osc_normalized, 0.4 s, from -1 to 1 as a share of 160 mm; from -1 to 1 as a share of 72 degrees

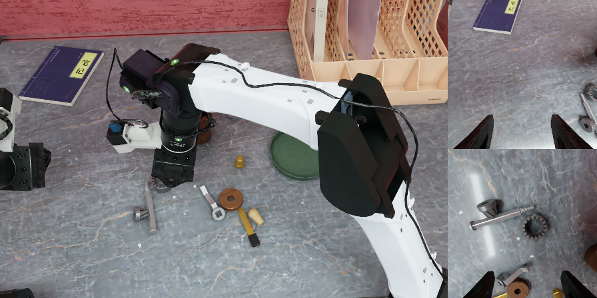R 271 77 96, 1 19 -98, 100 -10 0, 68. L 256 309 164, 68 -6 -73, -8 -100 1, 61. Camera -117 4 714, 56 -3 -83, -5 -100 0

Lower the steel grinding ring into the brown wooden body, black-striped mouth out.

[0.036, 0.035, -0.104, 0.054, 0.001, 0.049, -0.46, 0.001, 0.003, 0.002, 0.000, 0.000, 0.000, -0.30]
